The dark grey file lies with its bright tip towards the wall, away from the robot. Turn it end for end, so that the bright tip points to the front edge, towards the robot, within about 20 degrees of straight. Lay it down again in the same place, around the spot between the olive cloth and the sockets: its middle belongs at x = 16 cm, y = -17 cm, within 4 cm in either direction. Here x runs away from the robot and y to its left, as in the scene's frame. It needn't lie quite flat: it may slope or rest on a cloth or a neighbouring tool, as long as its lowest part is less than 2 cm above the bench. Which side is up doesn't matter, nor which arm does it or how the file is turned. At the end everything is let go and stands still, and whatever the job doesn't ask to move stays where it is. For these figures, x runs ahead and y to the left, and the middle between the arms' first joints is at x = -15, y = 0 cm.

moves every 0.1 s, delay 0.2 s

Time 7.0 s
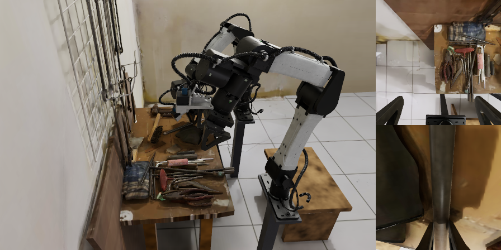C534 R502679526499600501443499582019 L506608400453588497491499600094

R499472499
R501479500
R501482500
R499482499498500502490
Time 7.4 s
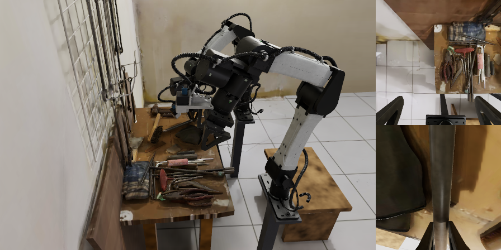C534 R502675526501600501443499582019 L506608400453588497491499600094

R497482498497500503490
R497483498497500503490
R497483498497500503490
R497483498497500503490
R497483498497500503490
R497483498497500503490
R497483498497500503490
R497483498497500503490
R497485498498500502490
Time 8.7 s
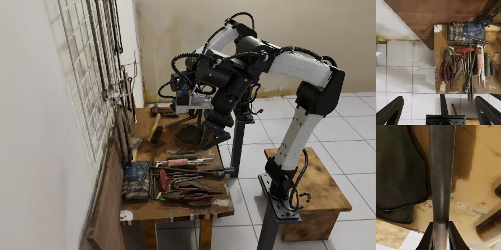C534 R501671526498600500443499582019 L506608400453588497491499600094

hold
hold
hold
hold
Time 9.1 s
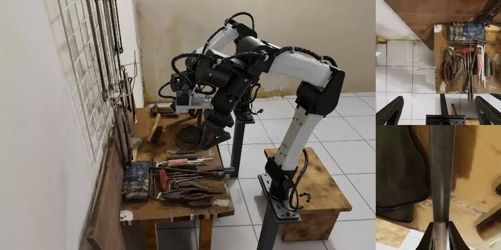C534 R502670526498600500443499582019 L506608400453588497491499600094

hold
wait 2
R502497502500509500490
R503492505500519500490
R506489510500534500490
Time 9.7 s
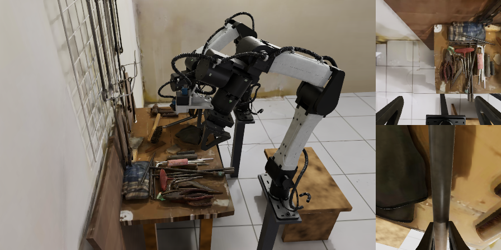C534 R501670526498600500443499582019 L506608400453588497491499600094

R508486513499545501490
R510487516499552501490
R512492518500555500490
R516499520501557498490
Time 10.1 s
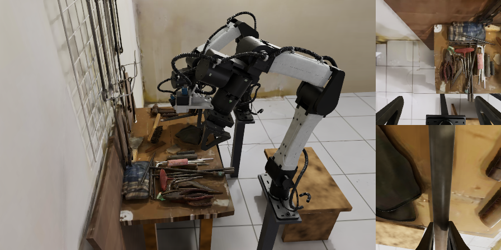C534 R503667528498600500469499595019 L506608400453588497491499600094

R519504521501558497490
R521507522501559496490
R519507522501559497490
R518509521501559498490
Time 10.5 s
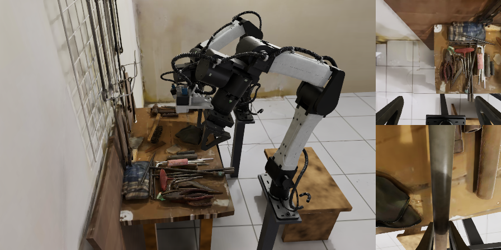C534 R506665534498600500529501596019 L506608400453588497491499600094

R518511520501558497490
R518514519500558497490
R516517519500558497490
R514521516500553498490
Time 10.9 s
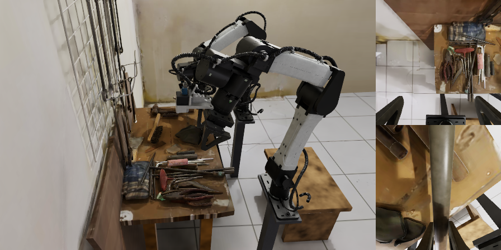C534 R510666538499600500570500571019 L506608400453588497491499600094

R509523512500547499490
R504524506500532501490
R501524504500520502490
R500524502501510502490
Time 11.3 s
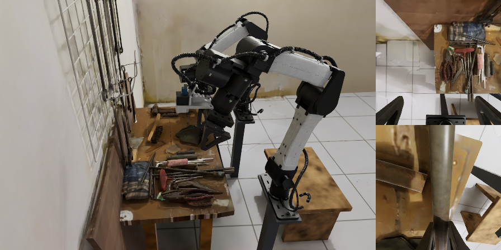C534 R514670542503600499595497530019 L506608400453588497491499600094

R501524502501506501490
R502523503502504500490
R503522503502503498490
R504520503502502498490
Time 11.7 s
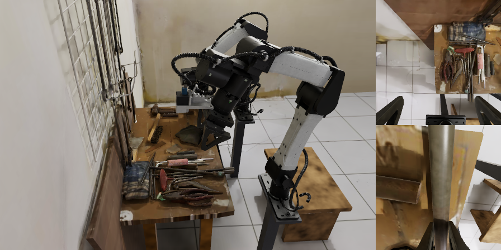C534 R513675542500600498598501519019 L506608400453588497491499600094

R505518503502502498490
R506515504502502498490
R507513504502502497490
R507512504502502497490
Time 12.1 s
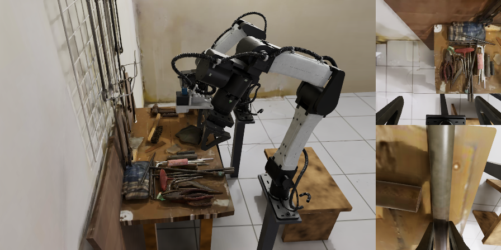C534 R513678542499600498598501518019 L506608400453588497491499600094

R508512504502502496490
R508512504502502496490
R508512504502502496490
R508512504502502497490
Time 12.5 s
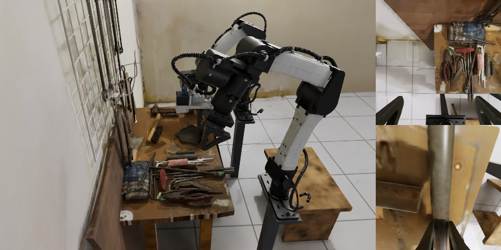C534 R512678542499600498598501518019 L506608400453588497491499600094

R508511504502502497490
R508511504502501497490
R508511504502501497490
R508511504502501497490
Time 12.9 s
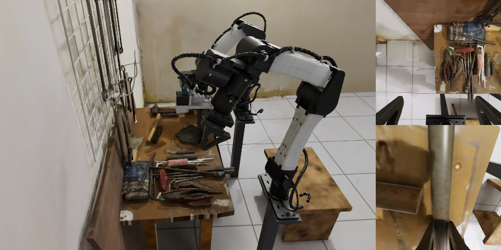C534 R512678542499600498598501518019 L506608400453588497491499600094

R508511504502501497490
R508511504502501497490
R508511504502501497490
R508509504502501497490
R508507503502501497490
R508507503502501497490
R505503503502500497514
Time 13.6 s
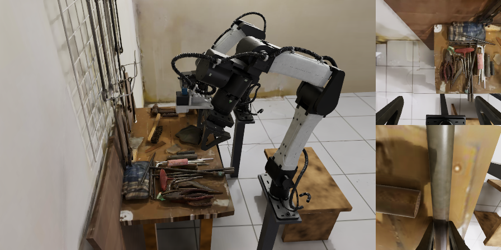C534 R512679542499600498598502517019 L506608400453588497491499600094

R503499502502500497500
R504496502502500496515
R507492503502500495505
R507486503502498495508
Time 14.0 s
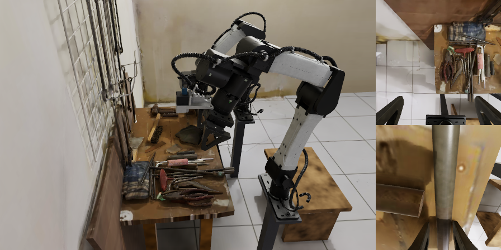C534 R511679542498600498599503517033 L506608400453588497491499600094

R505480502502495497506
R502479502502482498505
R503480502502470499500
R503484501502450500500
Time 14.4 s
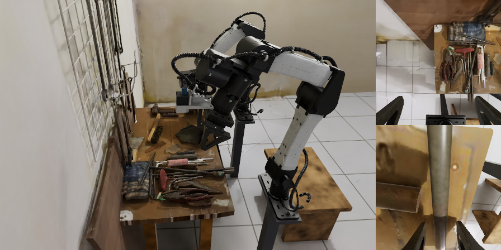C534 R512676542501600499598499520041 L506608400453588497491499600094

R503486501501435501500
R502487501501422501500
R500488501501414502500
R499488500500409502500
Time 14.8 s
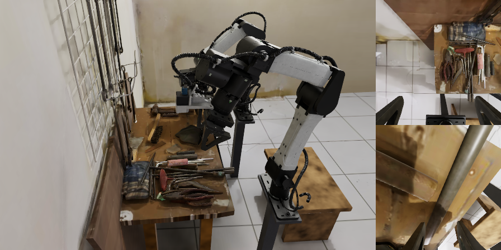C534 R513675543503600499582498558042 L506608400453588497491499600094

R498488500500407502500
R498488499500406502500
R497489498500405503500
R497489499500405503500
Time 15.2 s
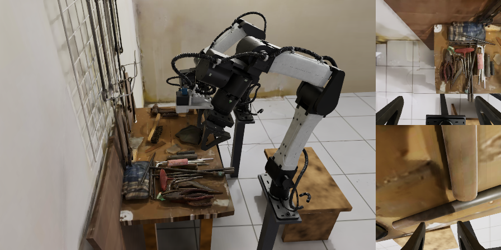C534 R513675543503600500503500600042 L506608400453588497491499600094

R497489499500405503500
R497490499500406503500
R497490498500408503500
R497492498500417503500
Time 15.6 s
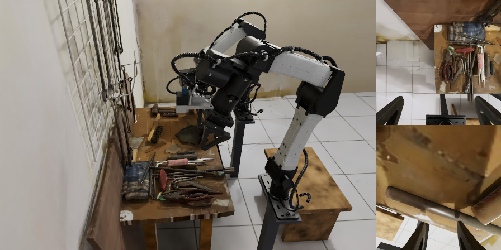C534 R512675543502600499426502568042 L506608400453588497491499600094

R497493498500426503500
R497499499500445502500
R497504498500459502500
R497509498500474502500
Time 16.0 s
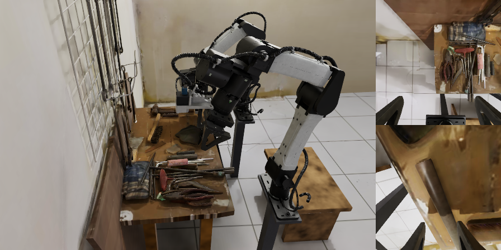C534 R511675542502600500400502504042 L506608400453588497491499600094

R499514499500484502500
R500514499501490501500
R499512499501493501500
R497509498501494501500
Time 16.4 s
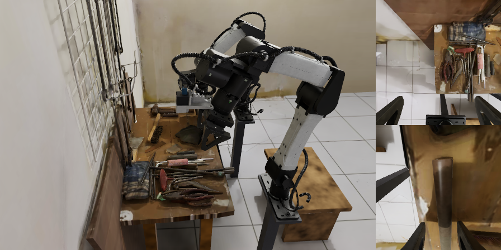C534 R512678542501600499401501487042 L506608400453588497491499600094

R498508498501495501500
R499508499501495501500
R499508499500496500500
R499508498500496500500
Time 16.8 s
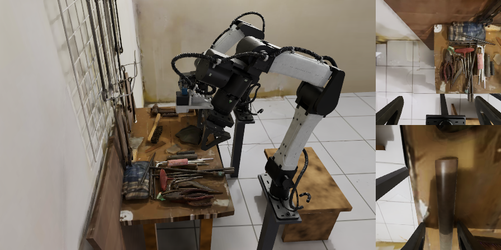C534 R511679542501600500401501485042 L506608400453588497491499600094

R499508498500496500500
R499508498500496500500
R499508498500496500500
R499508498500496500500
R499508498500496500500
R496507498500496500487
R493506498500496500487
R494506498500496500480
R497506497500496499487
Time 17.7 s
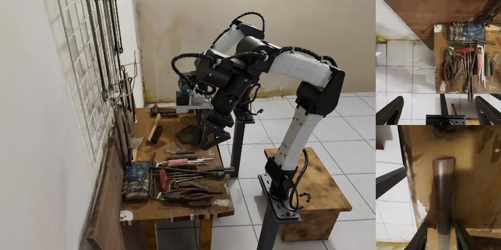C534 R510679542499600499401499485030 L506608400453588497491499600094

R501506498500496498483
R505505498500496497488
R510497500500496496488
R515490502500497496488
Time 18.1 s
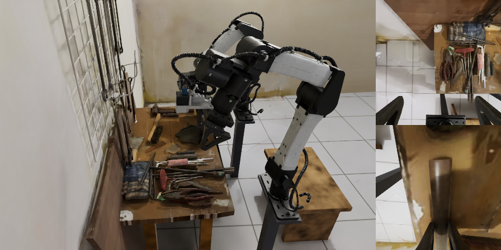C534 R510679542499600500401499484019 L506608400453588497491499600094

R514480501500497496490
R513471501500497497490
R502469496500506499490
R491470491500514502490
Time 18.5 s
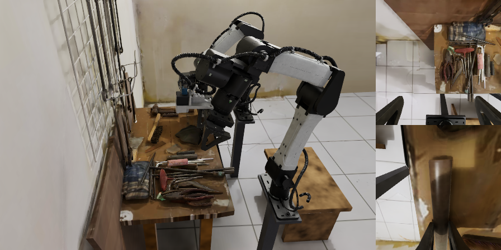C534 R512677543503600500401503484019 L506608400453588497491499600094

R483475485500529502490
R480480481500539501490
R477485479500547499490
R476488478500551499490
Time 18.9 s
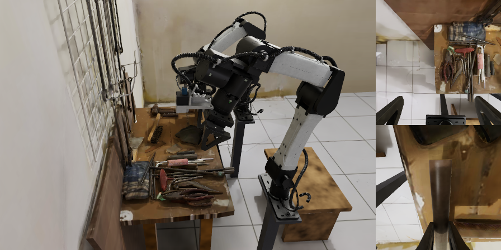C534 R507670539499600500400499505019 L506608400453588497491499600094

R476491477500553499490
R476492477500554499490
R476494477500554499490
R476495477500555499490
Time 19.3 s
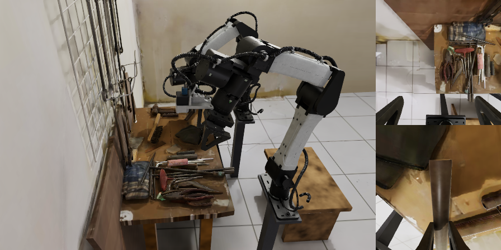C534 R499669534499600500411499546019 L506608400453588497491499600094

R477498476500554499490
R476501476500554498490
R480504480500549498490
R482506482499544499490
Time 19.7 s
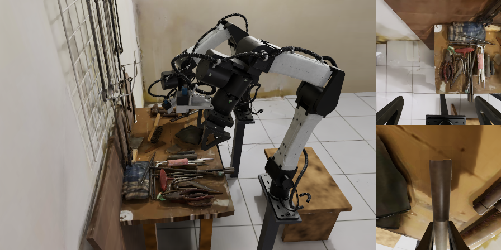C534 R490671527500600501451499587019 L506608400453588497491499600094

R490508488499530500490
R493510490499518501490
R494510491498509502490
R496512492499504502490
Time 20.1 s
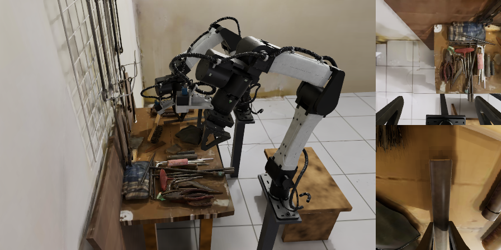C534 R488674525503600502482498598019 L506608400453588497491499600094

R499513494
R501513495
R502511496500499499490
R503508496
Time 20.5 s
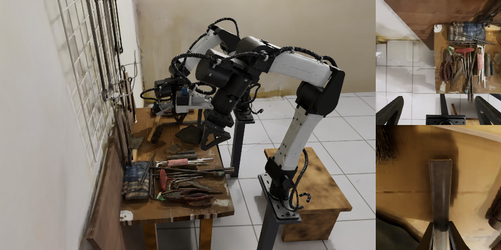C534 R487678524501600502488499599019 L506608400453588497491499600094

R504507496
R504507497
R505507497
R505506497
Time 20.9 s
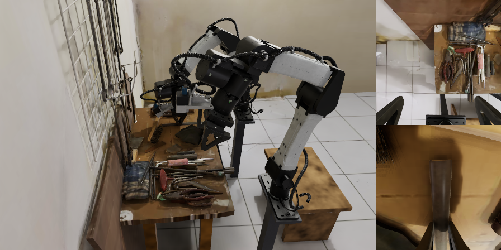C534 R486679524500600501488499599019 L506608400453588497491499600094

R505507497
R504507497
R505507497
R505507497
R505507497
R505507497
R502500498
R499494500
R496495499
R493495498
R493499497
R496503498
R499502499
R499502499
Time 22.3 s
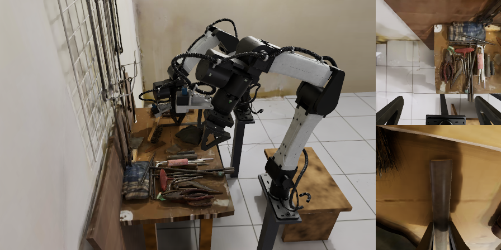C534 R485679523501600501488499599019 L506608400453588497491499600094

R499502499
R499502499
R499502499
R499502499
R500502500
R500502500
R501502500
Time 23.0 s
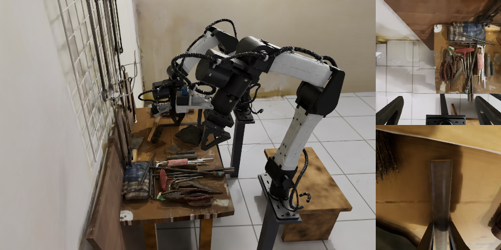C534 R484679523501600501488499599019 L506608400453588497491499600094

R501502500
R502499501500499498514
R504497501
R505494501501500497517
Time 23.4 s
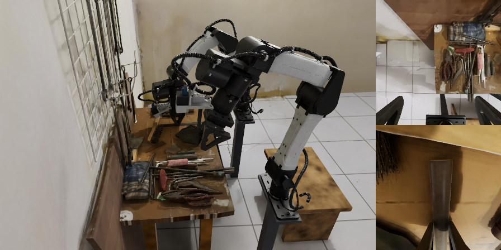C534 R484679523501600502487499599021 L506608400453588497491499600094

R507490501501500497507
R506480501501500498510
R504470501501500500507
R502455501499500507510
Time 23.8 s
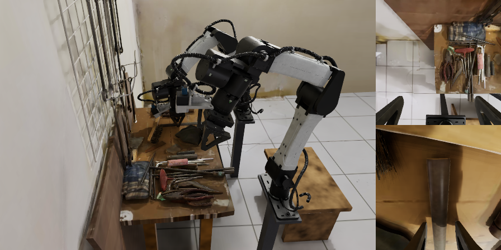C534 R485678524504600503487498599040 L506608400453588497491499600094

R501442502498500515507
R505431504497500520522
R509427506498500522519
R513440508499500517516
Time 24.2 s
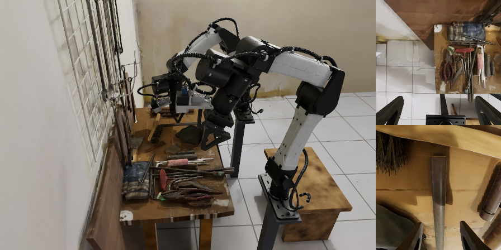C534 R483666523495600499487500599058 L506608400453588497491499600094

R514454506500500511506
R511473506501501506500
R509483505501501504500
R505485503501501504500
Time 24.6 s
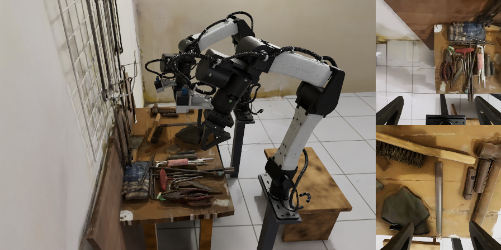C534 R485653524482598496486501599073 L506608400453588497491499600094

R504485502501501505500
R503485502501501505500
R502485502500501505500
R502485502500501506500
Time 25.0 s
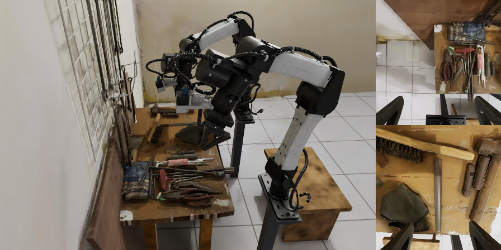C534 R486652525483599497486500599073 L506608400453588497491499600094

R502485502500501506500
R502485502500501506500
R502485502500501506500
R502485502500501506500
R502487501500501505500
R502492501
R502499501
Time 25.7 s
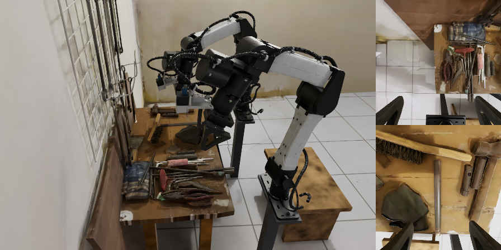C534 R486649525479598497486500599073 L506608400453588497491499600094

R502502501
R502502501
R501502501
R501502501
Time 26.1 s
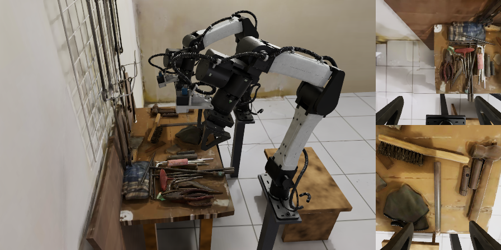C534 R487648525478597497486500599073 L506608400453588497491499600094

R502502501
R502502501
R501502501
R501502501
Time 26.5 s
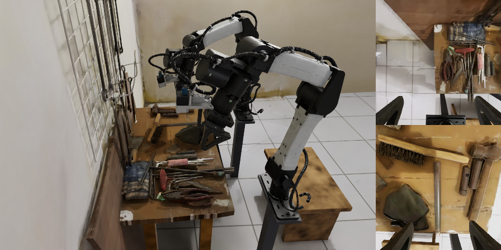C534 R487648525478597497487500599073 L506608400453588497491499600094

R502502501
R501502501
R502502501
R502502500
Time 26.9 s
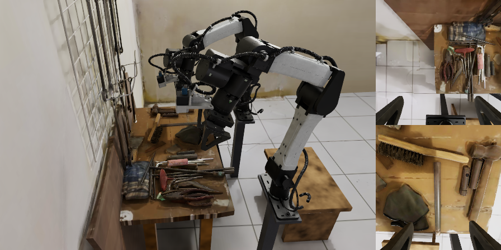C534 R487648525478597497487500599073 L506608400453588497491499600094

R501502500
R502502501
R501502501
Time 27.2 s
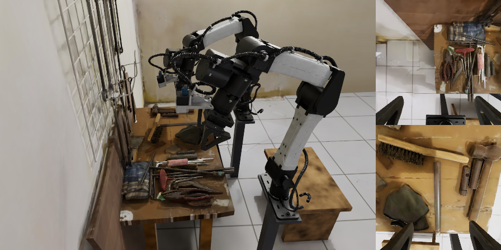C534 R487648525478597497487500599073 L506608400453588497491499600094

R501502501
R501502501
R501502501
R502502501
R501502501
R501502501
done
